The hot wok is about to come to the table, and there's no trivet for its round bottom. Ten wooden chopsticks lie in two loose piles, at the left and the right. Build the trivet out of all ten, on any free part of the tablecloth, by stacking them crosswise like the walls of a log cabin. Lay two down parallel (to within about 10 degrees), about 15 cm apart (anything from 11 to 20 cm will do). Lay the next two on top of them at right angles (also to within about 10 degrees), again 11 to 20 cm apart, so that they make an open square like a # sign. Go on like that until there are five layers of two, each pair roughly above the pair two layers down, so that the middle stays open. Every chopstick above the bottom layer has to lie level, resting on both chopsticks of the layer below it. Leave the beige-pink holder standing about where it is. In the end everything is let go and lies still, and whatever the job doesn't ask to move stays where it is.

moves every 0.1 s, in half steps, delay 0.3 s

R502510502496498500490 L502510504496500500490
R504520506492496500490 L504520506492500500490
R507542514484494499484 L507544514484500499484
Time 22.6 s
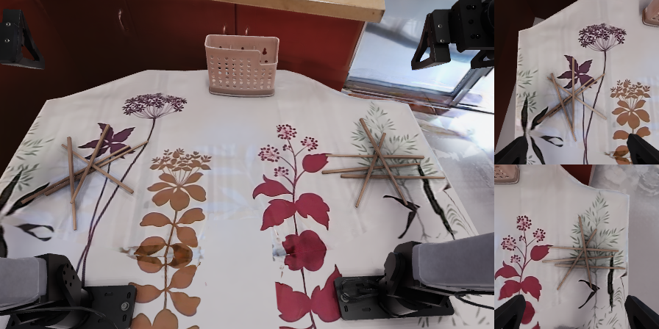C554 R578562342500589545600499502092 L415561337500588548600499503092

R511562519478490499489 L513564523476500499489
R511574523474488499484 L517576527472498501484
R513574525476488497490 L519576531474498501490
R517568527478488497485 L519572529474496501485
R517568525478486495490 L519570529476496503490
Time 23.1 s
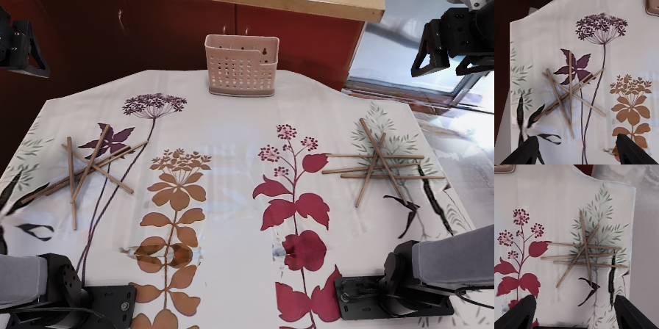C554 R579569344499593538600500504071 L417568339501591540600498501070

R519568525478486495484 L521572529474496503484
R519570523476486495489 L521576527474496503489
R521572521474488493485 L519576527474496501485
R521572519474488491490 L515578525472494501490
R523572517474488491494 L511578523472496503494
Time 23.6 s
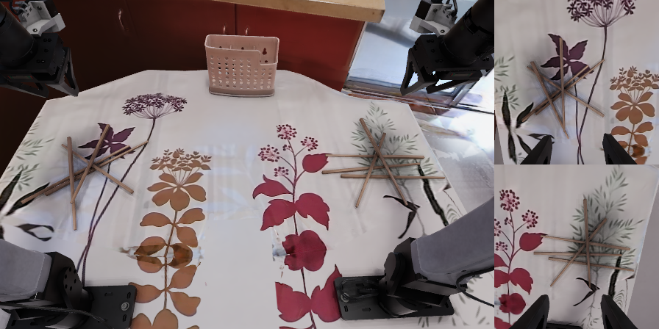C554 R580582350496597523599502512046 L421582345502597524600498501045

R521570515474486491500 L509574518472496503500
R518550507480490493500 L506550510480498503500
R518542505484490493500 L498538508486498501500
R518534503486492493500 L494530506488498501500
R516530501488492493500 L494526504490498502500
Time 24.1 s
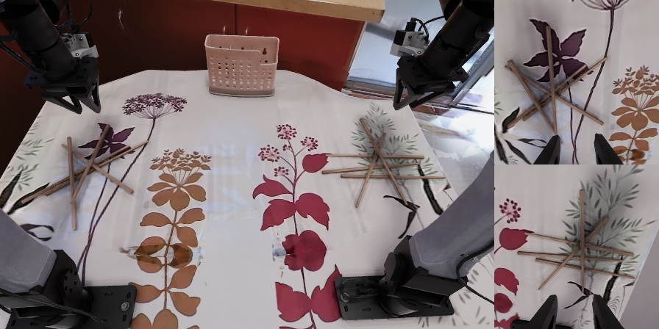C554 R583596354497600507598502517034 L424597351502600506600498502033

R514532501490494496500 L490528504492498502500
R514530499492496496500 L488524501494500502500
R512528495494496496500 L486522497494500502500
R512530491492496498500 L482526491492498502500
R514530491492496498500 L479528489490500502500
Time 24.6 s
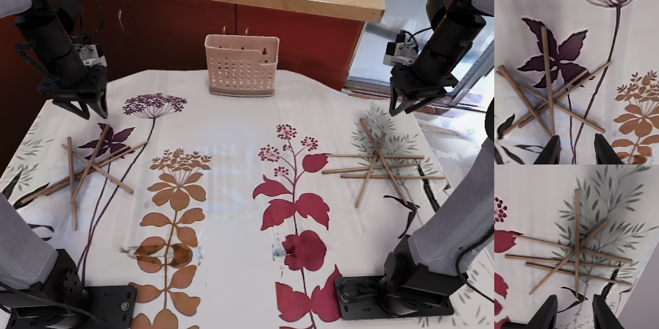C554 R585602357499600504598500520034 L424603353501600503600498502033

R516528491492498498500 L479528487490500502500
R518530491492498498500 L477526487492502502500
R519530489490498498500 L477524487492502502500
R517524487490498498500 L483520487492502502500
R513518487492498498500 L487514487492504502500
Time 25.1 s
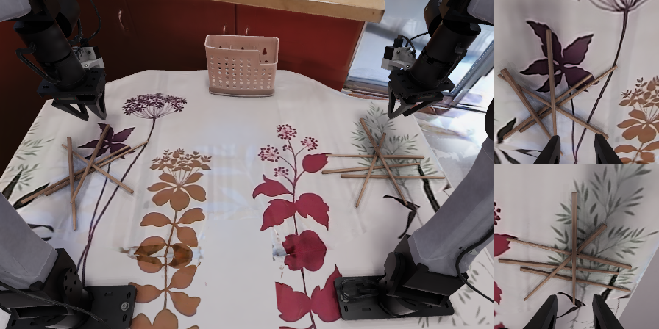C554 R586605358499600505598500522034 L422605354501600504600499504033

R511514486492498498500 L493514486492504502500
R509514484490498498500 L493512486490504502500
R509512484492500498500 L493512486490502502500
R509510484490500498500 L493510486490502502500
R507510486492500500500 L493510486492502502500
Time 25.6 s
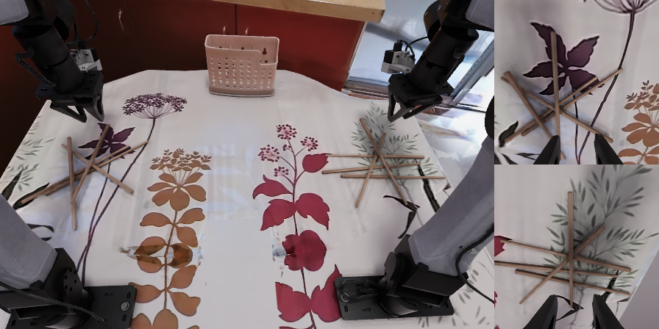C554 R587607358499600504598500522034 L420606355501600504600499504033

R504506490494500500500 L495506486492502502500
R502504490 L499502486494500500500
R498502490 L501502488
R498502492 L500502492
R498500492 L500502494
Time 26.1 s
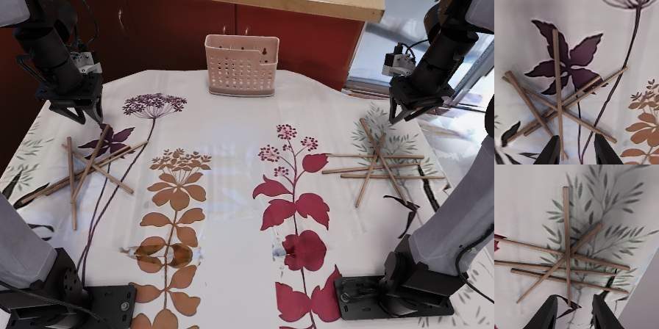C554 R588608357500600503598499522034 L419608354500600503600500503033

R498500494 L502502496
R498500494
R498500496
hold
hold
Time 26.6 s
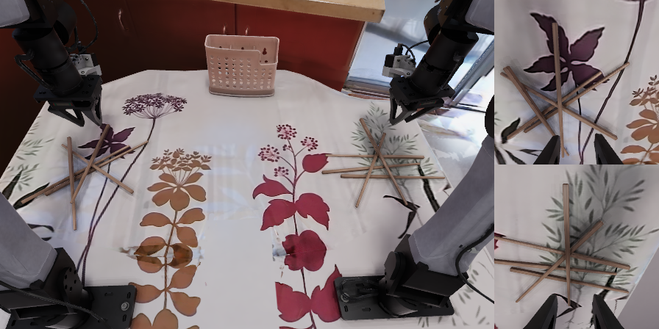C554 R588608357500600502598499522034 L419608353500600500600500503033

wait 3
L490508506
L477518511
L465540514
L459558518
L467570522506504500500
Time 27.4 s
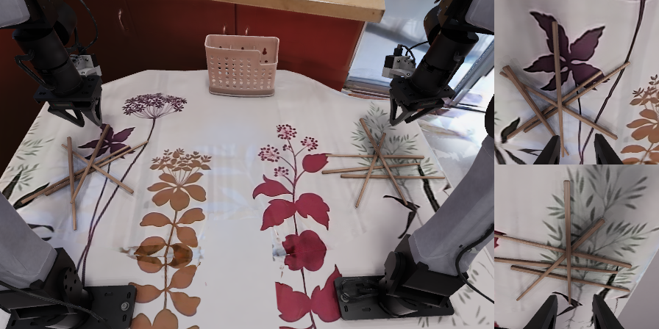C554 R588608356500600501598500522034 L419608353500600500600500503033

L475572527508504502500
L483566529512506503500
L486558531514504503500
L489546529514504503500
L491536530514502503500
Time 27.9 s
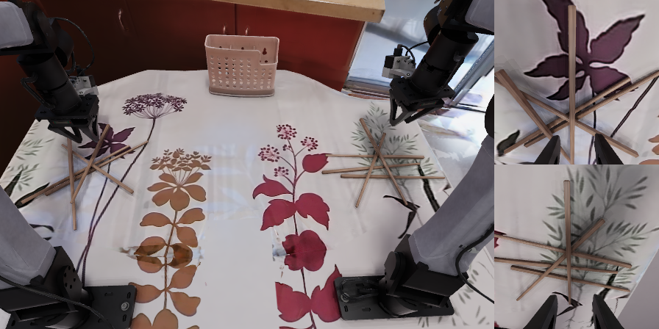C554 R588609356500600501598500522034 L413621351501600494600499505033

L493528528512502503500
L493524526512502503500
L493520524510502502500
L493518520508502502500
L495514518508502500500
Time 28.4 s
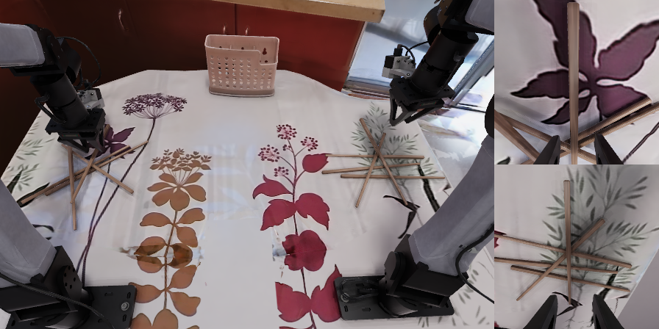C554 R588609356500600501598500522034 L413630352501600496600499504033

L495514516508502500500
L495508516508502500500
L495504516508502502500
L495502518508502502500
L495502516506502502500
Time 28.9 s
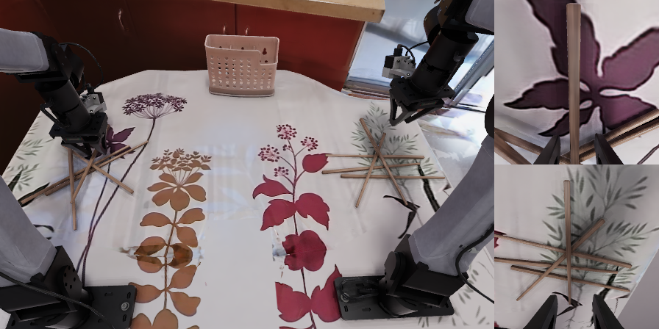C554 R588609356500600501598500522034 L412633352501600497600499504033

L495500516506502500467
L495500516506502500467
L495500514506502500487
L495498512506500502494
L498490510504500502494
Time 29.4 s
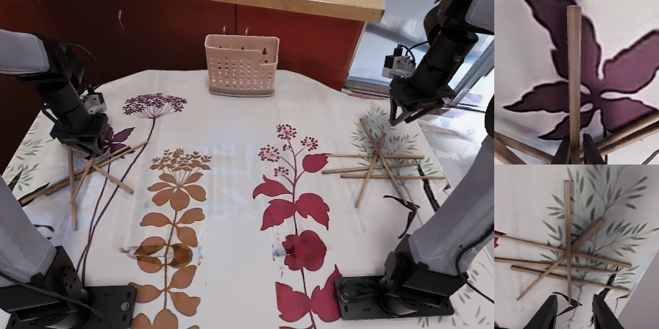C554 R588609356500600501598500522034 L412633353501600498600499504010

L500480506502500500494
L506458500
L510436498
L524416493
L539404484
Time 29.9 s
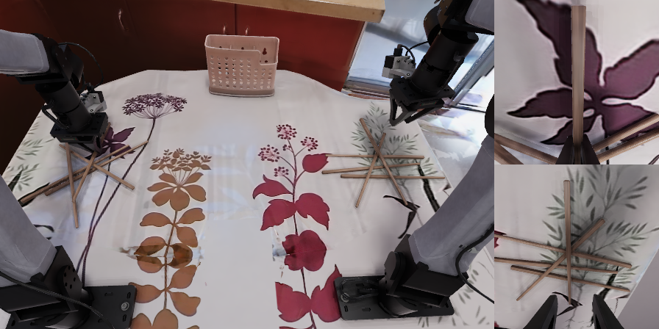C554 R588609356500600501598500522034 L412633354500600499600500503007

L555400475
L570402469
L578416466
L578426464500494500494
L580438462500492500494
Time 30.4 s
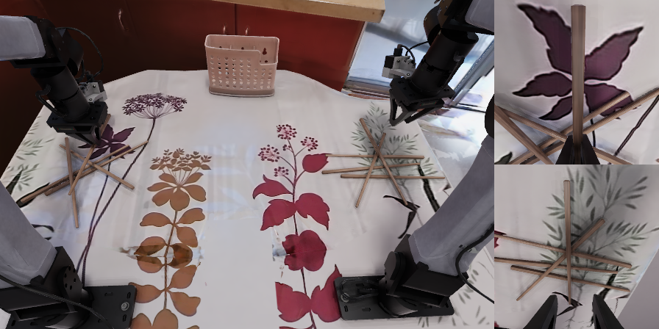C554 R588609356500600501598500522034 L416624353500600499600500501007

L582446460500492500494
L584456460502490500494
L584464458500490500494
L580476456498488500494
L572484457498488500494
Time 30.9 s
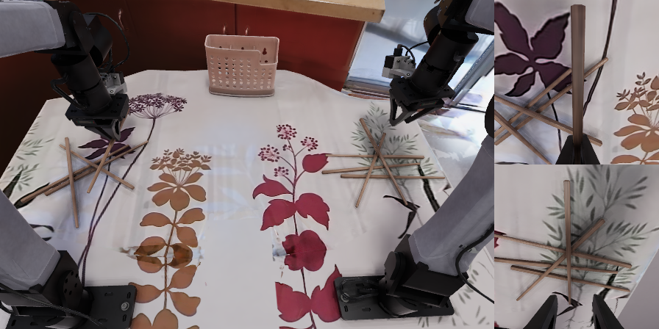C554 R588609356500600501598500522034 L432616350500600500600500498007

L548486462498488500494
L540484468500488500494
L537484474502490500494
L531482477502492500494
L531484479502494500494
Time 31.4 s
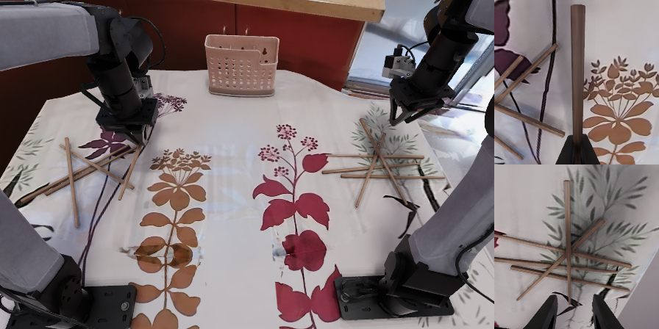C554 R588609356500600501598500522034 L446615345500600499600500499007

L527486483502492500494
L525488485502494500494
L523490485502494500494
L521492487502494500494
L521494489502494500494
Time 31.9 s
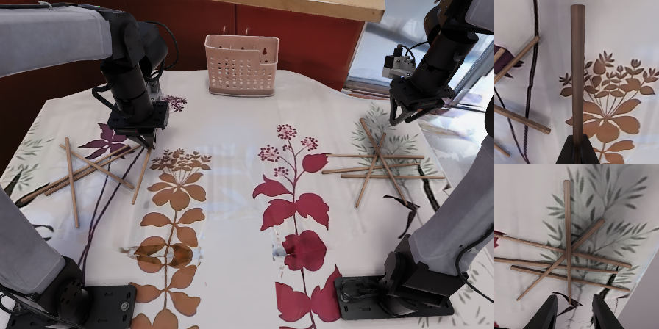C554 R588609356500600501598500522034 L451616344500600499600500501007

L516494491
L516496491
L516498491
L516498491
L512498491
